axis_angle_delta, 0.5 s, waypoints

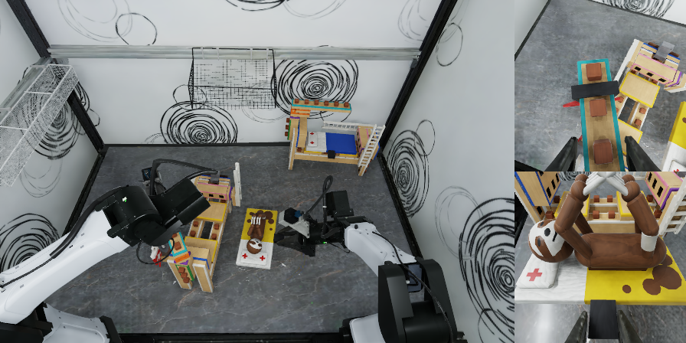R 261 -135 127, 15 85 -51, 99 -17 0, 24. L 240 155 286, 62 20 -76, 32 -95 1, 44. Camera -131 -49 897, 64 -2 -77, -1 -100 1

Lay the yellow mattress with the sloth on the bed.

right position: 0.2 0.5 1.3; rotation: 0.90 -0.33 0.30 3.4; gripper: 0.0
left position: 0.0 0.0 0.0; gripper: 4.4
